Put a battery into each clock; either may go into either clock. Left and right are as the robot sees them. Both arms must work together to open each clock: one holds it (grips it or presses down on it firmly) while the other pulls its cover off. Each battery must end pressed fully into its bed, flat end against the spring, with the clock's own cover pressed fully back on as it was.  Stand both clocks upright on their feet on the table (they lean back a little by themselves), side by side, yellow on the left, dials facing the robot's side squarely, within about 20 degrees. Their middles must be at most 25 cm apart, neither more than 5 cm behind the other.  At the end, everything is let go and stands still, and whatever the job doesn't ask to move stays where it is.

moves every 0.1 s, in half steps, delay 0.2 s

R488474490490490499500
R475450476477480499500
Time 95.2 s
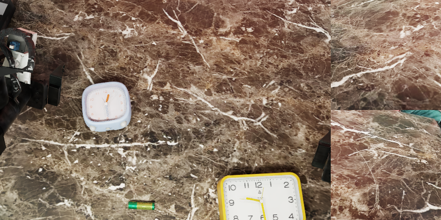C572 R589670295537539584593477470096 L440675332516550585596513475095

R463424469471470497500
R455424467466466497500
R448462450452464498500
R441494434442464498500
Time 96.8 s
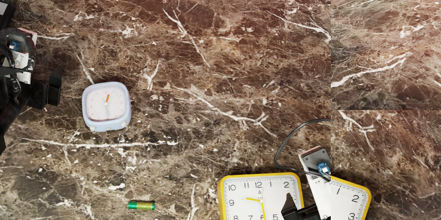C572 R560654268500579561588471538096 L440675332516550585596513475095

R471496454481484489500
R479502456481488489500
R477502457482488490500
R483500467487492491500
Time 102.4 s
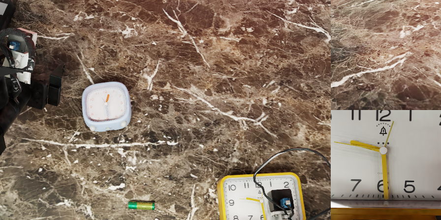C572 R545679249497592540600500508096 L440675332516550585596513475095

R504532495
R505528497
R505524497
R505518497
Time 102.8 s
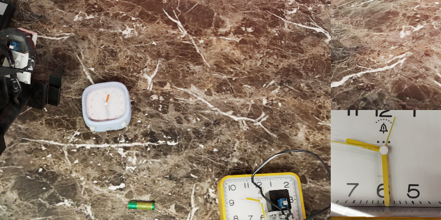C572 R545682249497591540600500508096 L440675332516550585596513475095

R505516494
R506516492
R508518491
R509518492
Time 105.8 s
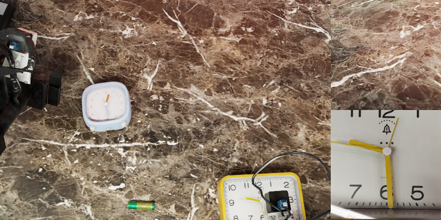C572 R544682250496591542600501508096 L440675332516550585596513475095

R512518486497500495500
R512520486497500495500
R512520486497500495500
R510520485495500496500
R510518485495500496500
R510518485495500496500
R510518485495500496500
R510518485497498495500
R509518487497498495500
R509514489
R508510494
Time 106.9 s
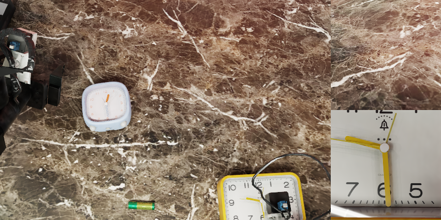C572 R545683249497591541600500508096 L440675332516550585596513475095

R508512494
R508510494
R508510494
R508510494
R508510494
R508510494
R507510495
R504506498
R500502500
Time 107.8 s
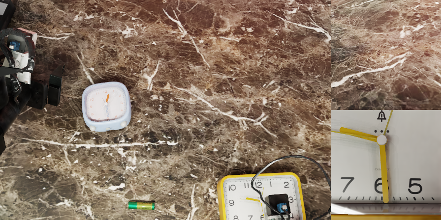C572 R546684248498592540600499507096 L440675332516550585596513475095

hold
R499500510
R499500517
R498500521
R493496520
R491490523505498504500
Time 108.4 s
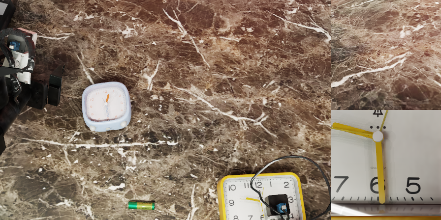C572 R547686248500592539600497507096 L440675332516550585596513475095

R487488528505498504500
R488488532503498505500
R484484534505498507500
R484484528506496508500
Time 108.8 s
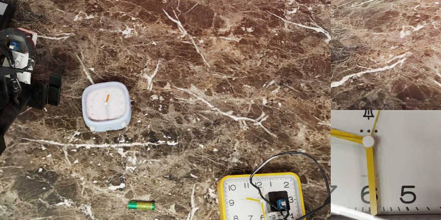C572 R547687250501593538600496507096 L440675332516550585596513475095

R482484524506496508500
R482484521506496508500
R483484520505496507500
R484484518505498507500
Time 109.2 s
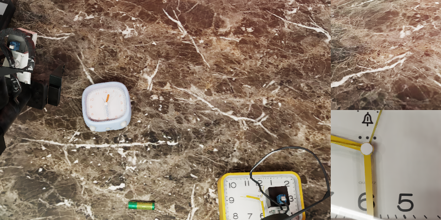C572 R547687251501592538600496507096 L440675332516550585596513475095

R484484518505498507500
R483484517505498507500
R483484517505498507500
R484484518505498507500
R484484518505498507500
R484484518505498507500
R484484518505498507500
R484484518505498507500
R484484518505498507500
R484484518505498507500
R483484517505498507500
R486484517505498507500
R490490512505498504500
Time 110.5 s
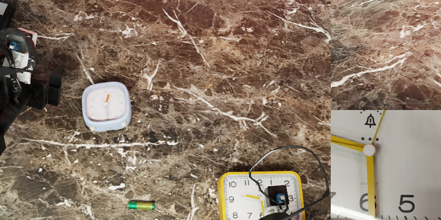C572 R546686252500592539600497508096 L440675332516550585596513475095

R494494508
R494494508
R494494508
R494494508
R494494508
R494494508
R495494506
R493496505
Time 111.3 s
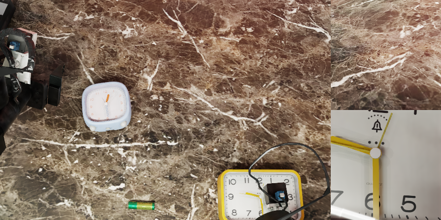C572 R546685252499592540600498508096 L440675332516550585596513475095

R496498502
R497498500500500503472
R499498502500502503472
R500498500500500500486
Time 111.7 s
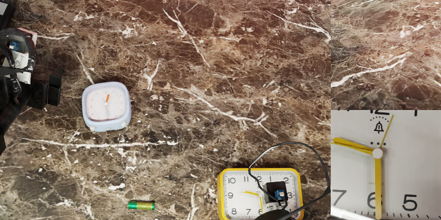C572 R545685253498591540600499508076 L440675332516550585596513475095

hold
hold
hold
hold
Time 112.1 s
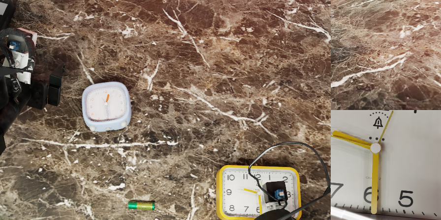C572 R545685253498591541600499508069 L440675332516550585596513475095

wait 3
R501500498499500502527
R501500498499500502527
R500502497500500500515
hold
hold
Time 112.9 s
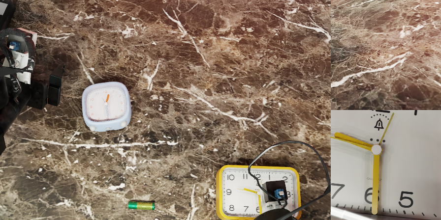C572 R545685253497591541600499509095 L440675332516550585596513475095

hold
R502502491
R504502485
R504502480
R508508472
R512514468493504496500
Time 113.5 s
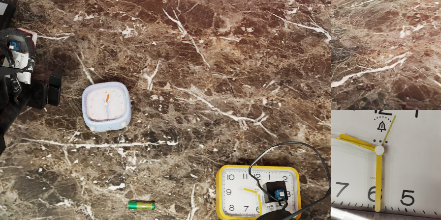C572 R544683253496590543600500509095 L440675332516550585596513475095

R516520466491504495500
R516522469492504494500
R515522473492504494500
R515520479492504494500
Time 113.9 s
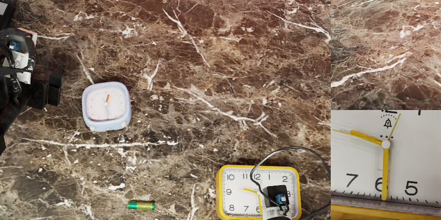C572 R544682252495590543600501509095 L440675332516550585596513475095

R516520482494504495500
R514520483494504495500
R516520485494504495500
R516520485494504495500
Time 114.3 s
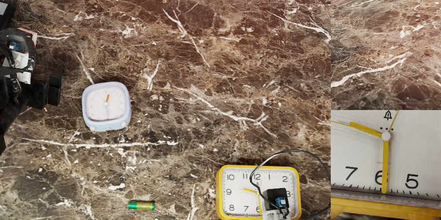C572 R544682251495590543600501509095 L440675332516550585596513475095

R513520485494502495500
R513520485494502495500
R513520485494502495500
R513520485494502495500
R513520485494502495500
R514520483494502495500
R513520485494502495500
R513520485494502495500
R513520485494502495500
R513520485494502495500
R513520485494502495500
R512516486495502496500
R509510492
R505504497
R504502498
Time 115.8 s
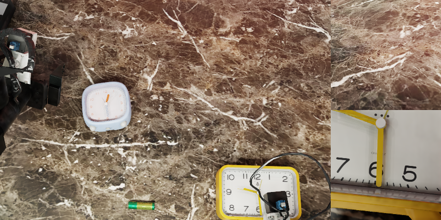C572 R545684249496591541600500509095 L440675332516550585596513475095

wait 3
R499502504500506497500
R495502509500510497500
R494502513498512499500
R488494521503512503500
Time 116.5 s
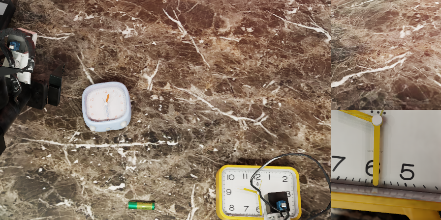C572 R546685249499592540600499507095 L440675332516550585596513475095

R483484530507512504500
R481484531509512505500
R484484528507510504500
R486484522507506504500
